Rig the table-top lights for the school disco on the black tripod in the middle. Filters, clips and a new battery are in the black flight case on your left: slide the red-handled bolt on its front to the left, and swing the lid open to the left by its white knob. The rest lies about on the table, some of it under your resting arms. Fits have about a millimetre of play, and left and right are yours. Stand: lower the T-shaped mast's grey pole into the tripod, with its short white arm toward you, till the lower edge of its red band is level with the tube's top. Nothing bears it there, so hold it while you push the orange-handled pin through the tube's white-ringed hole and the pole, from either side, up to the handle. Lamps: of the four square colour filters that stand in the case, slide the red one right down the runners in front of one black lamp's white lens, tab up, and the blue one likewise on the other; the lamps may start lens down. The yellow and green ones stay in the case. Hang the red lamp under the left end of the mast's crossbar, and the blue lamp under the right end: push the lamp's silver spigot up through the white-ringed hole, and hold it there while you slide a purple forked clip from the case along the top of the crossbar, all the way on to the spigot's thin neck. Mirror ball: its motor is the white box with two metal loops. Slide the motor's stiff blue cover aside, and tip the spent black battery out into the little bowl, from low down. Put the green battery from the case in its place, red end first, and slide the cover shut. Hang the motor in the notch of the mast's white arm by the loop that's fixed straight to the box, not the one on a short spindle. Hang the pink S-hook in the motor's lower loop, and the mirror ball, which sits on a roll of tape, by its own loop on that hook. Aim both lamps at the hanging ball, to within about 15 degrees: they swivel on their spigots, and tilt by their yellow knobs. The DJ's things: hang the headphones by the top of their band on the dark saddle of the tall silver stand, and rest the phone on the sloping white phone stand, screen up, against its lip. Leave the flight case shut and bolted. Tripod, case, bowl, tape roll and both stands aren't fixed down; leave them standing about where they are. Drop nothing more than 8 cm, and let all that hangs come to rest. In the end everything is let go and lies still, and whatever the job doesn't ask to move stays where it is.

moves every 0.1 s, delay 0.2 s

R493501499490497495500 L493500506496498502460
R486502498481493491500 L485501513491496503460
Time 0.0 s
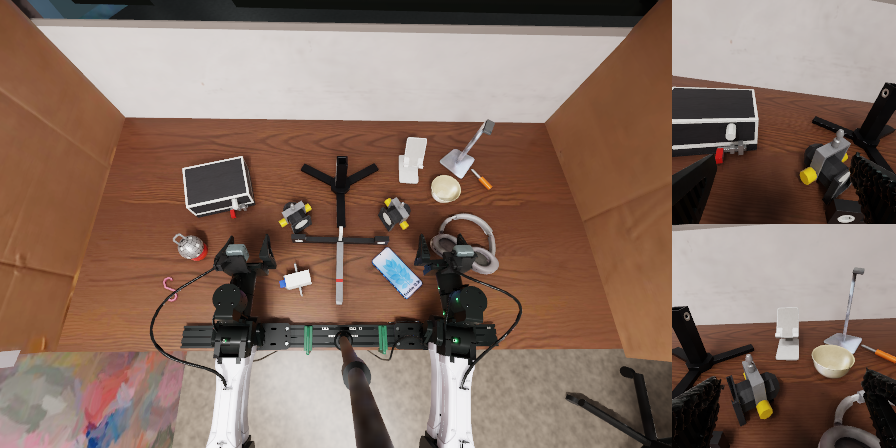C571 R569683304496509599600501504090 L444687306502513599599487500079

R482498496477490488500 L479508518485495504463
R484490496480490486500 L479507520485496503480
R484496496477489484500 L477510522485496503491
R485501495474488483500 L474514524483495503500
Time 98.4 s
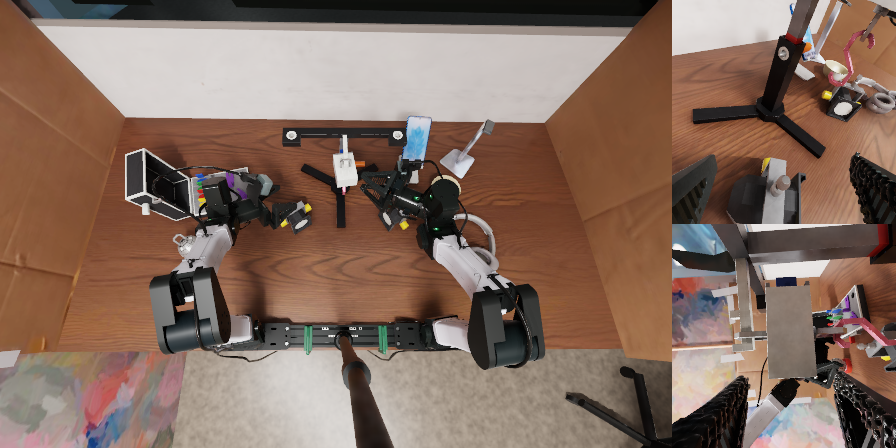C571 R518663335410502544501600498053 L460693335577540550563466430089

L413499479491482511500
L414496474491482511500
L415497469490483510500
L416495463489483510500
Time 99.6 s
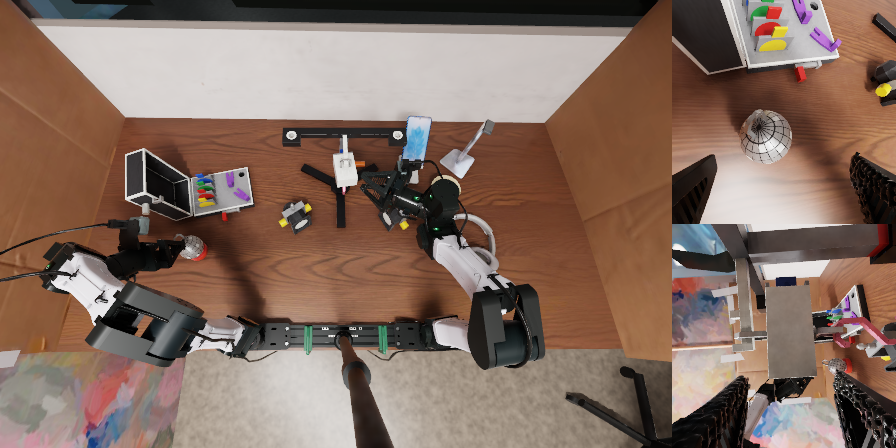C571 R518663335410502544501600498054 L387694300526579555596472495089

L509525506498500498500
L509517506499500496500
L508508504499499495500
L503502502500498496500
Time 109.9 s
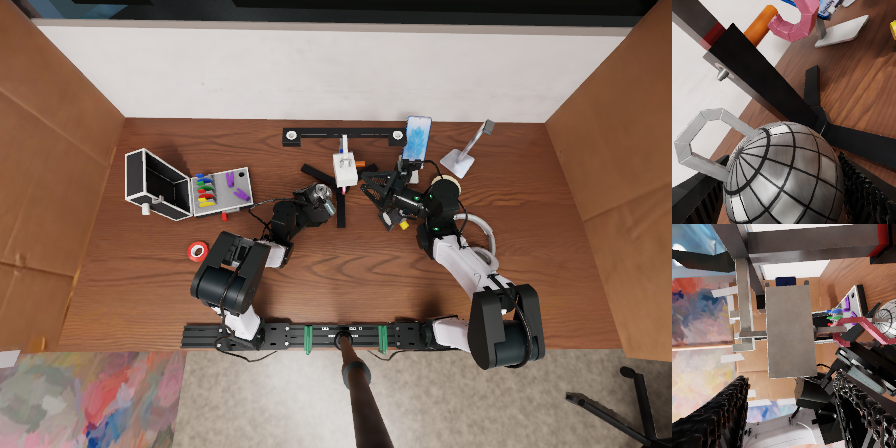C571 R518663335410502544501600498054 L495706347557529577550562440070

L512488510503496497490
L506484511504496497490
L504481511505496496490
L504481511505496496490
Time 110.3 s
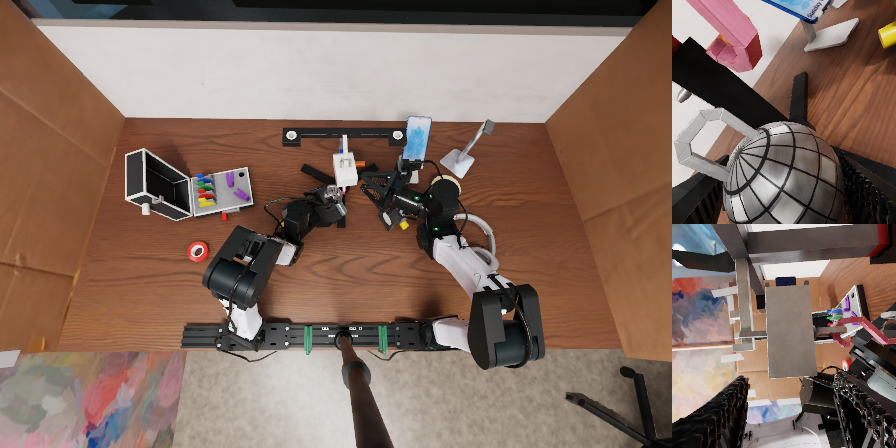C571 R518663335410502544501600498054 L500708347557531576549562439070

L504481510505497496490
L505481510505497496490
L504483508504498497490
L503488505503499498490
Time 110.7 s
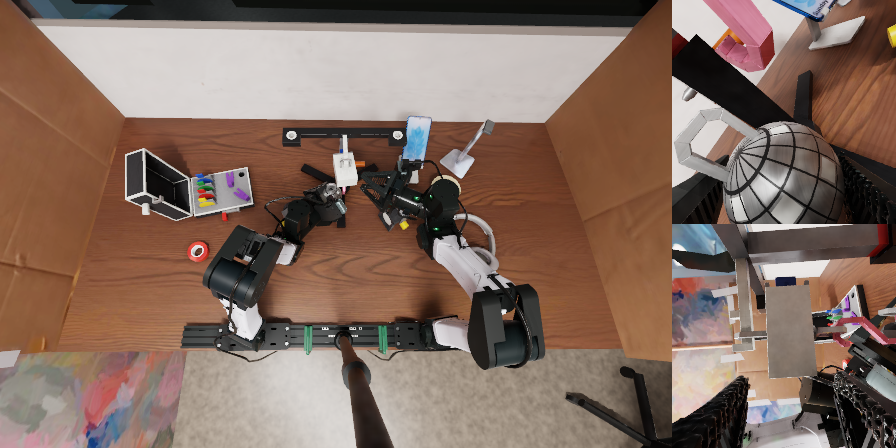C571 R518663335410502544501600498054 L500707348556529578551562440070

L501492502
L501494501
L501494500
L501495500
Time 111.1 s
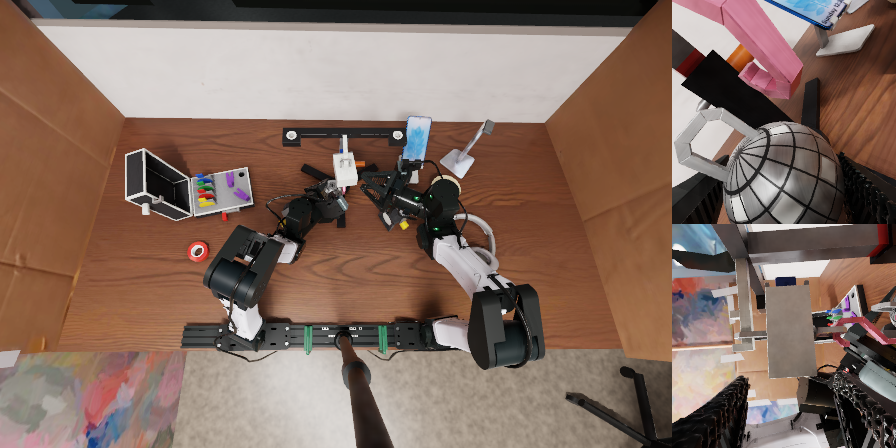C571 R518663335410502544501600498054 L501705349555527579552562442070

L501495500
L500495500
L500495500
L500495500
L500495500
L500496501
L500497500
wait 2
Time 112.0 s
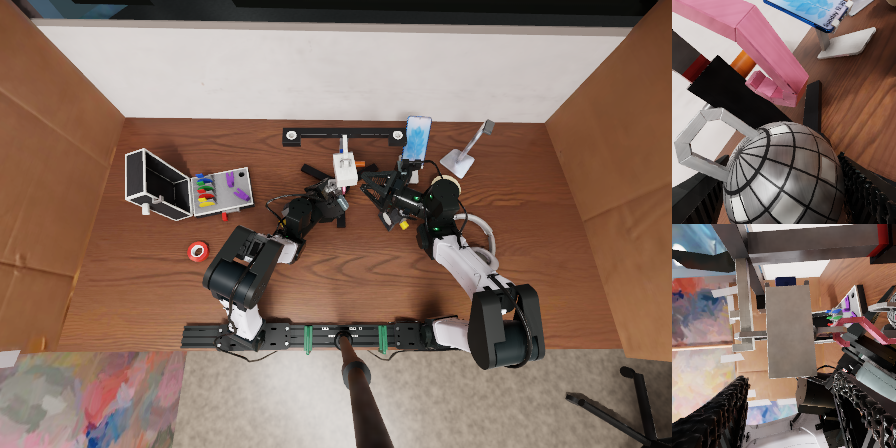C571 R518663335410502544501600498054 L501704349555526579552563442070

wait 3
L505500501501500500490
L510499501
L514499501502501499490
L515502502
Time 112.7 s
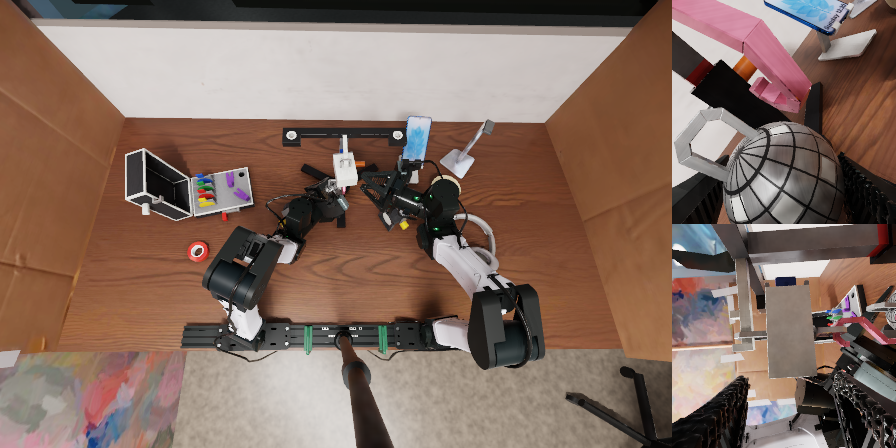C571 R518663335410502544501600498054 L502703349556525579552563443070

L514507502
L514513502
L508517502496499501490
L503520502495499501490
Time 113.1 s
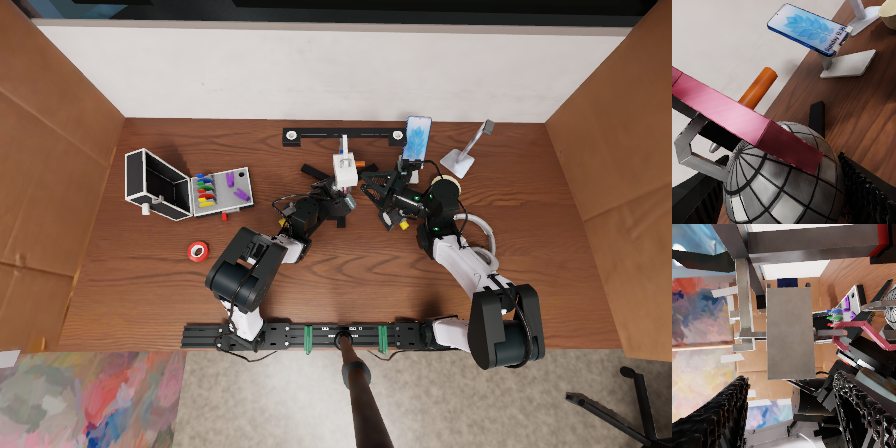C571 R518663335410502544501600498054 L508698349558520579553565445070

L499521501495499501490
L499520501495499501490
L499520501495499501490
L499520501496499501490
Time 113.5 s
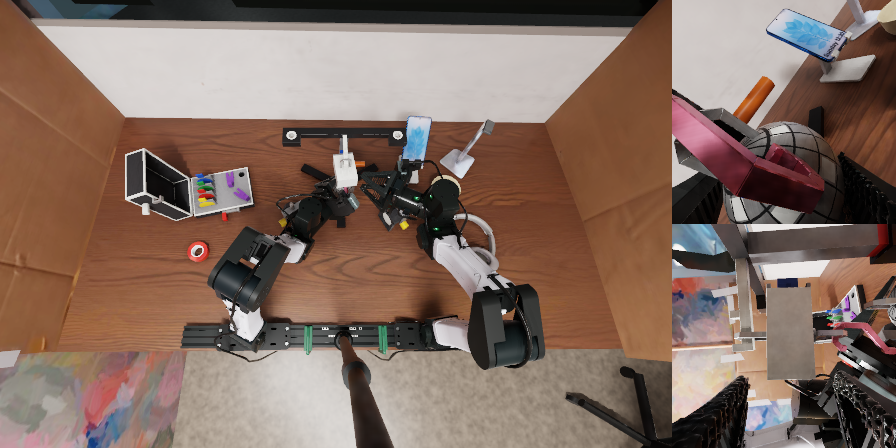C571 R518663335410502544501600498054 L509698350558520579553565445070

L499516500496499501490
L499509500
L500502500
L500502500
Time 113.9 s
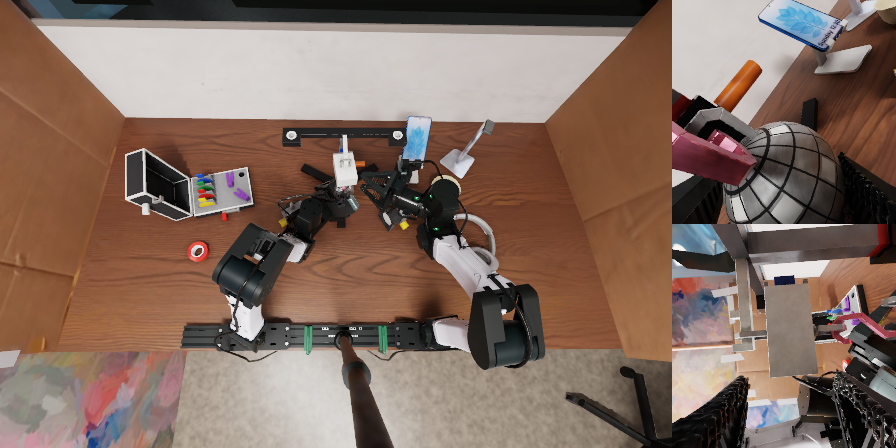C571 R518663335410502544501600498054 L508703350557523579553564444070

hold
hold
hold
hold
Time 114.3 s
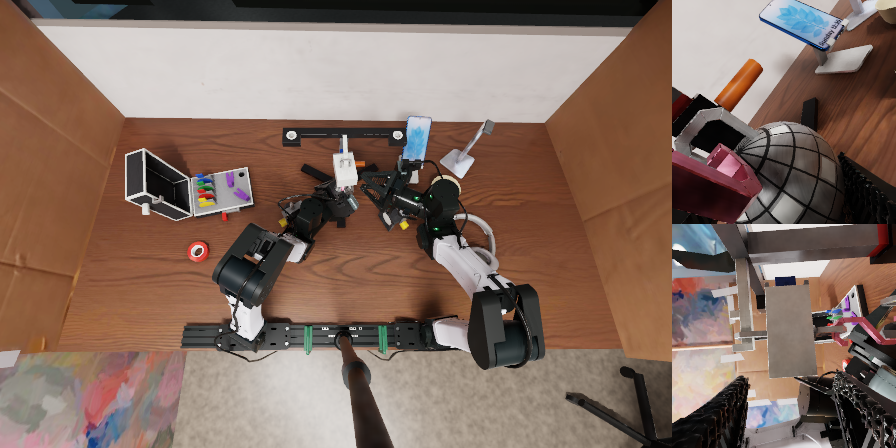C571 R518663335410502544501600498054 L508703350557523579553563444070

hold
hold
hold
hold
